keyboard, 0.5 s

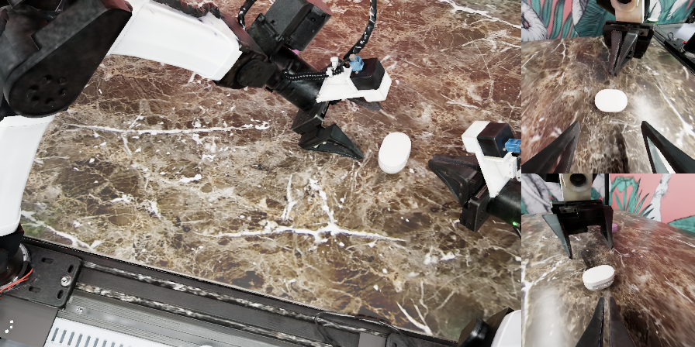R 247 656 313, -68 35 65, 69 2 72, 5. L 144 650 368, 80 50 -33, -38 0 -93, 82. Camera 700, 0 91 42, 100 0 0

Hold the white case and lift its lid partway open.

R> a6 f10 w3 i2 j2 L> d19 f19 s8 k1 l1
